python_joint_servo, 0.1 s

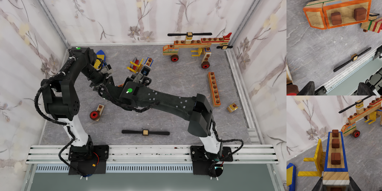R joints 71 119 112 -70 71 97, 301 37 252, 91 -27 -32, -37 -87 -32, 31. L joints -4 109 90 -87 33 13, 291 203 140, -25 -52 -81, -11 -82 56, 58. Camera -127 9 879, 47 2 -88, 1 -100 -2
right.servo_j([1.243, 2.074, 1.947, -1.224, 1.237, 1.698])
right.gripper.move(0.031)
left.servo_j([-0.076, 1.909, 1.565, -1.520, 0.572, 0.230])
left.gripper.move(0.058)

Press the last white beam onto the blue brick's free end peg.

right.gripper.move(0.000)
left.servo_j([-0.107, 1.879, 1.474, -1.456, 0.309, 0.171])
